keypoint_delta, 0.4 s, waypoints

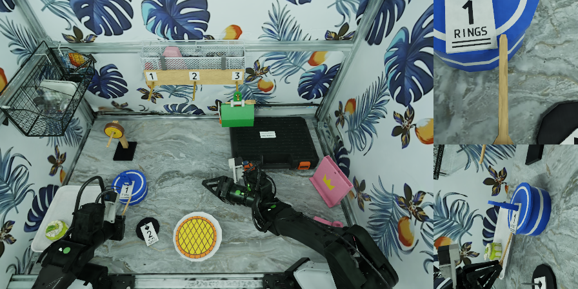R -26 711 397, -88 23 41, 33 93 19, 47. L -331 806 325, 9 74 67, 99 -1 -12, 20. Camera 898, 0 78 63, 100 0 0

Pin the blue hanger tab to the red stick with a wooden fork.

R500500500498495499501504501 L495509511472472532495472523
